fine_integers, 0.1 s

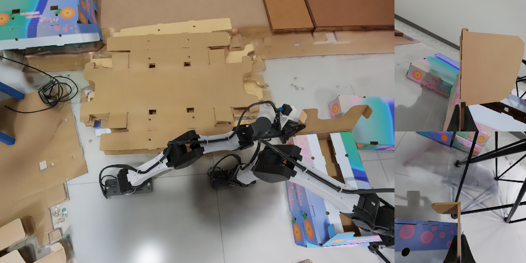R -239 -660 290, -23 -81 -54, -92 1 38, 3. L 143 -483 232, 5 -99 11, -89 0 45, 3. Camera -151 -29 1017, 36 -6 -93, -8 -100 3
-23862,-65999,29035,16834,-13892,4725,280,14278,-48289,23178,13249,-7718,9324,305

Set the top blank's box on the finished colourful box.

-23871,-66117,27370,17037,-13985,4606,0,14360,-48599,21671,13492,-7869,9198,0
